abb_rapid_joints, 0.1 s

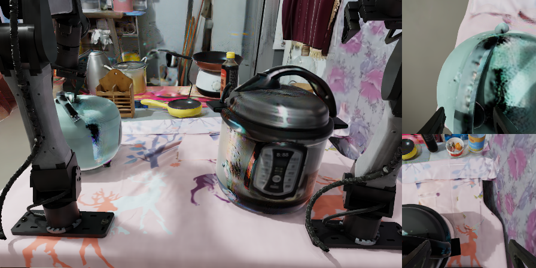R joints -18 64 104 -90 -12 -14, 207 -339 373, 66 0 -75, 0 -100 0, 93. L joints 9 86 88 -81 -17 -8, 277 407 217, 13 32 -94, 35 -90 -25, 57. Camera -467 -2 437, 91 4 -41, 4 -100 1
T_ROB_R: MoveAbsJ [-18.0,63.9,103.6,-89.7,-11.9,-13.9], vmax, fine, tool0;
T_ROB_R: g_MoveTo 92.9;
T_ROB_L: MoveAbsJ [9.4,85.8,87.9,-80.8,-17.0,-7.9], vmax, fine, tool0;
T_ROB_L: g_MoveTo 57.2;

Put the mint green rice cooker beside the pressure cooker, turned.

T_ROB_R: g_MoveTo 92.8;
T_ROB_L: MoveAbsJ [9.3,85.1,86.8,-80.6,-17.4,-8.4], vmax, fine, tool0;
T_ROB_L: g_MoveTo 36.8;
